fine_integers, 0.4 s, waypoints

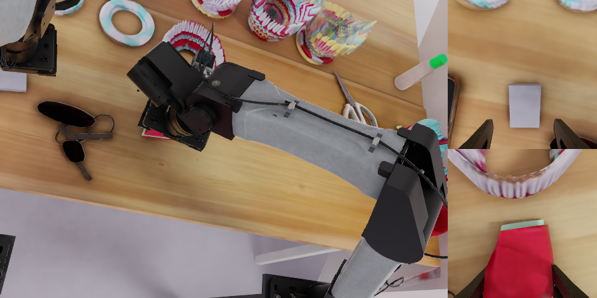R 265 12 35, 35 -9 -93, -17 -98 3, 63. L 289 272 48, 22 5 -97, 21 -98 -1, 66. Camera -62 200 710, 38 -37 -85, 8 -90 42
26501,1162,3500,30221,-2535,5506,6271,28887,27194,4847,-30736,-3327,-3531,6582

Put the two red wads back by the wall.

26766,1506,4806,30323,-2607,5627,5934,29436,27061,8347,-30693,-3328,-3878,6570
